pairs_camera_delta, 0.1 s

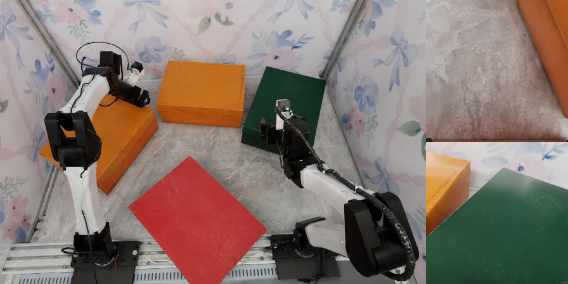R 219 -77 849, -3 -63 77, 99 -13 -7, 94. L -299 -177 995, 23 8 97, 89 38 -24, 93. Camera 858, -1 -53 -85

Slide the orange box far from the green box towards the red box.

R: position x=+0 y=+0 z=+0 | L: position x=-15 y=+55 z=-9 rotation rx=-10.8 ry=-2.7 rz=+4.1 grip=+1
